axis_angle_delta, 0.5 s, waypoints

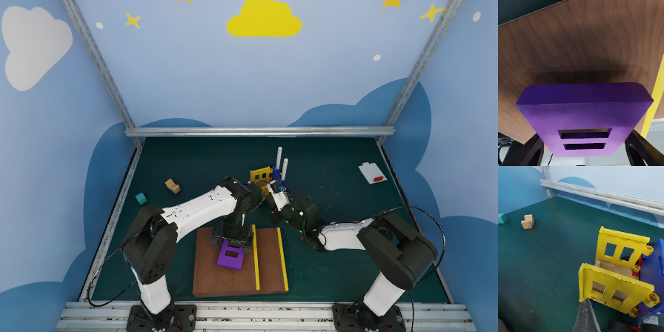R 351 -20 115, 72 60 -34, 64 -77 0, 0. L 178 97 98, -27 5 -96, -20 -98 1, 75. Camera -126 36 892, 63 1 -78, 0 -100 -1

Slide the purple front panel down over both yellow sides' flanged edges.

right position: 0.0 0.0 0.0; rotation: -0.70 -0.57 0.43 0.1
left position: -0.1 0.1 1.6; rotation: -0.46 -0.89 -0.04 0.2; gripper: 3.4
